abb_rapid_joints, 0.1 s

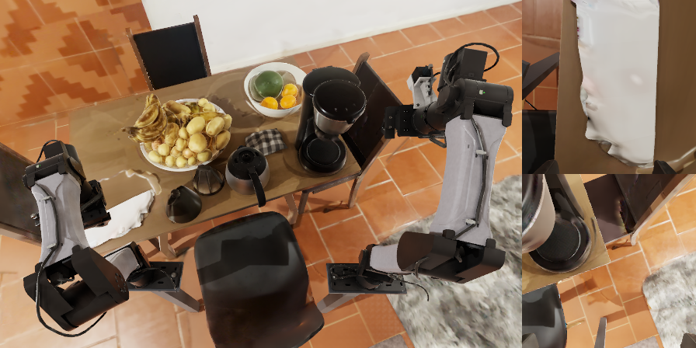R joints -14 76 100 -83 -6 -12, 278 -356 315, 51 0 -86, 0 -100 0, 92. L joints 30 58 52 -76 -6 -88, 132 412 134, 6 16 -99, 88 46 13, 61. Camera -174 -28 854, 51 1 -86, 1 -100 -1
T_ROB_R: MoveAbsJ [-13.5,76.0,99.8,-83.3,-6.2,-12.0], vmax, fine, tool0;
T_ROB_R: g_MoveTo 92.0;
T_ROB_L: MoveAbsJ [29.8,57.6,52.2,-76.0,-5.5,-87.7], vmax, fine, tool0;
T_ROB_L: g_MoveTo 61.2;

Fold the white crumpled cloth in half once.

T_ROB_L: MoveAbsJ [23.4,68.8,68.9,-85.6,-14.2,-98.3], vmax, fine, tool0;
T_ROB_L: g_MoveTo 70.0;
